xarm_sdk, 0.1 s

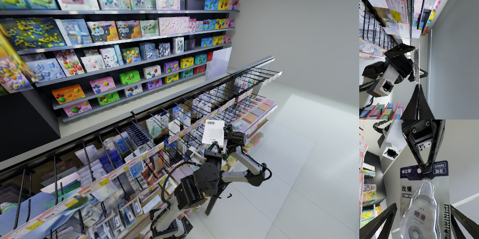R 85 -88 647, 7 73 68, -74 -42 53, 92. L 36 -31 641, 50 -86 11, 6 17 98, 2. Camera -133 322 1082, 58 -51 -64, -66 -75 0
right.set_servo_cartesian([84.9, -88.2, 646.7, 37.7, 30.7, 141.2])
right.set_gripper_position(840)
left.set_servo_cartesian([35.7, -31.3, 641.0, 83.4, 8.1, 29.5])
left.set_gripper_position(17)

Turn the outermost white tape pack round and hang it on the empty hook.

right.set_servo_cartesian([84.9, -88.1, 646.7, 37.4, 30.7, 141.0])
right.set_gripper_position(850)
left.set_servo_cartesian([35.0, -32.2, 640.1, 82.9, 23.3, 27.4])
left.set_gripper_position(0)
